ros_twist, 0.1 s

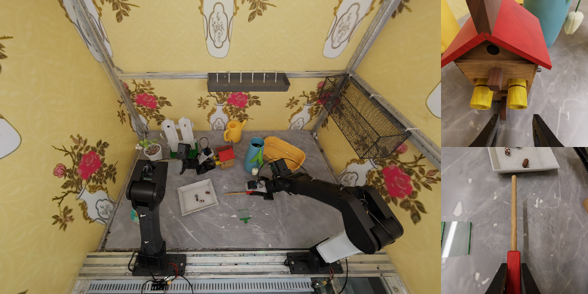R 277 -87 61, 9 69 -71, 98 6 18, 14. L 446 108 52, 27 -83 -48, -95 -31 0, 35. Camera -59 61 802, 64 0 -77, -1 -100 -1

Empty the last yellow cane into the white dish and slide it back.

right_twist: {linear: {x: 0.000, y: 0.000, z: 0.000}, angular: {x: 0.00, y: 0.00, z: 0.00}}
right_gripper: {position: 0.000}
left_twist: {linear: {x: 0.006, y: -0.028, z: 0.000}, angular: {x: 0.00, y: -0.01, z: -0.06}}
left_gripper: {position: 0.035}
